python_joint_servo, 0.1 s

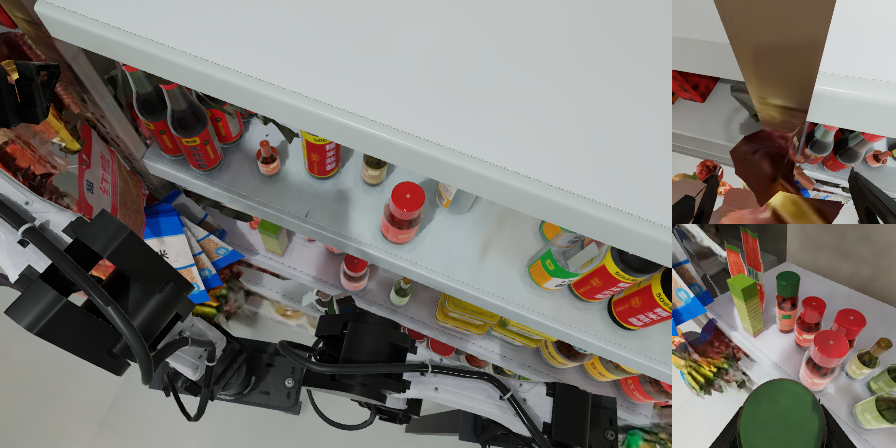R joints 85 163 42 77 49 36, 156 89 194, 79 40 -46, 45 -89 -1, 46. L joints 64 90 96 -61 50 49, 277 500 684, 84 0 -54, -2 -100 -3, 92. Camera -56 65 1176, 37 6 -93, 15 -99 0
right.servo_j([1.480, 2.853, 0.731, 1.344, 0.852, 0.635])
right.gripper.move(0.046)
left.servo_j([1.112, 1.578, 1.676, -1.071, 0.865, 0.861])
left.gripper.move(0.092)

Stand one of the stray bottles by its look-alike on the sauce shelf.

right.servo_j([1.378, 2.919, 0.868, 1.387, 0.707, 0.422])
right.gripper.move(0.002)
